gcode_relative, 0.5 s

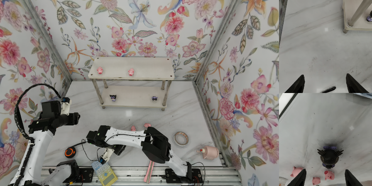R 145 65 61, 20 -19 -96, 62 79 -3, 65. L 270 335 185, 63 -1 -78, -1 -100 1, 71. Camera -125 -57 876, 64 0 -77, 0 -100 0

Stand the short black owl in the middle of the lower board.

T1 G91 G1 X5.6 Y-5.1 Z-31.0 A0.1 B-0.7 C0.1 S64.7
T2 G91 G1 X0.0 Y0.0 Z0.0 A0.0 B0.0 C0.0 S71.1
